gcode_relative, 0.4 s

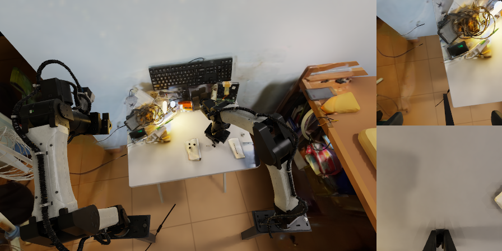R 357 -92 13, -1 0 -100, -59 -81 0, 9. L 275 355 301, 47 -1 -88, 1 -100 2, 94. Camera -106 37 848, 56 0 -83, -3 -100 -2

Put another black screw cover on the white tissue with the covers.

T1 G91 G1 X-1.9 Y10.6 Z39.5 A-0.2 B-0.1 C2.1 S6.0
